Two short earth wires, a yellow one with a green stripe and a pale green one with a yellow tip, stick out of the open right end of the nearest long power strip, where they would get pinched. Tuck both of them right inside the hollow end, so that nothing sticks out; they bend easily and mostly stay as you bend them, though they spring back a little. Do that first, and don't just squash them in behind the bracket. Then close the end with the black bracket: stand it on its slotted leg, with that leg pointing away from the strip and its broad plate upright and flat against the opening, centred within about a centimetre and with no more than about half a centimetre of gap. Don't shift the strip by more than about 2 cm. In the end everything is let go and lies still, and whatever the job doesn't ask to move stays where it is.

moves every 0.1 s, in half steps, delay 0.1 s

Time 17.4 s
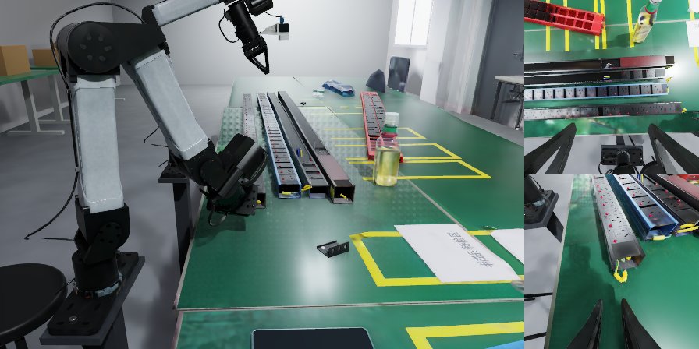C521 R487594447509558581599504486026 L503526541546589500498501400095

R515490516522492489500
R511492522520490490500
R513498523519492493500
R514502520517494495500
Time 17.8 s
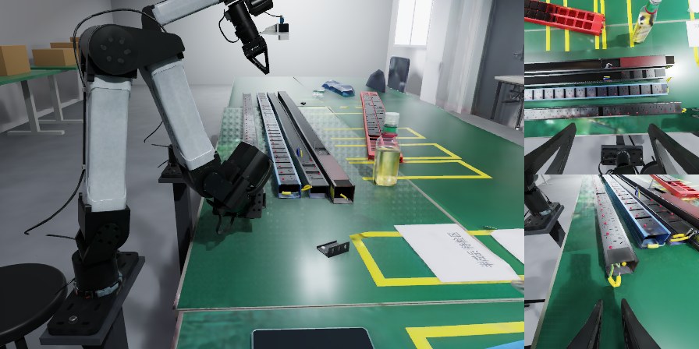C521 R489594448508549587599503489026 L503526541546589500498501400095

R515498518516496496500
R514492514511498496500
R511490511509498496500
R510492509506500498500
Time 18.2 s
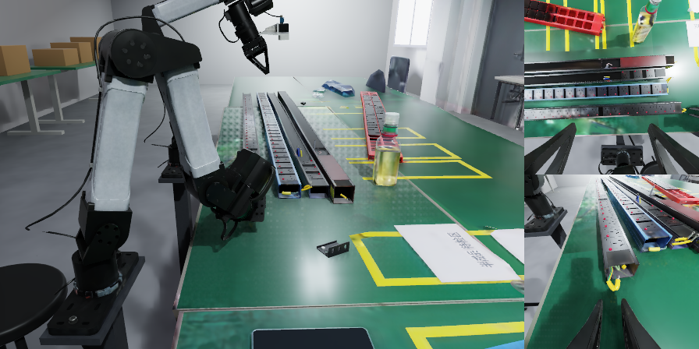C521 R490594449507544589600502491026 L503526541546589500498501400095

R509496507
R507500506
R507500506
R507498506
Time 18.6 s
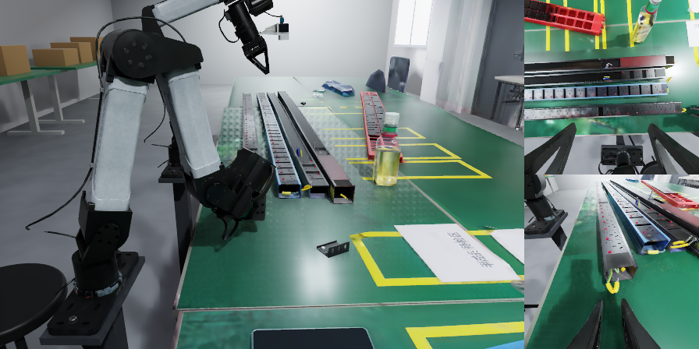C521 R490594450507543590600502491026 L503526541546589500498501400095

R506498504
R503498503
hold
hold
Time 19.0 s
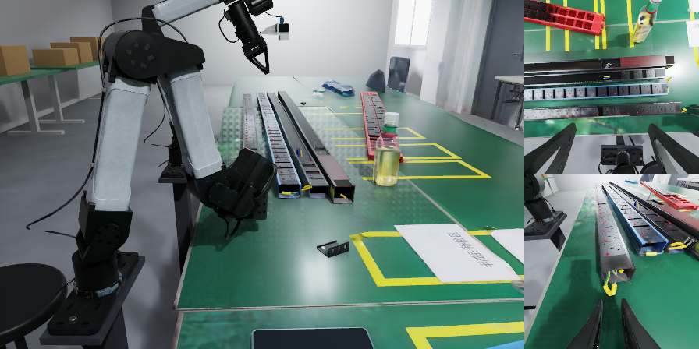C521 R491594450508542590600501491026 L503526541546589500498501400095

hold
R498504507
R498504511
R501506514
R500504517501500497500
R499504520
R499504520
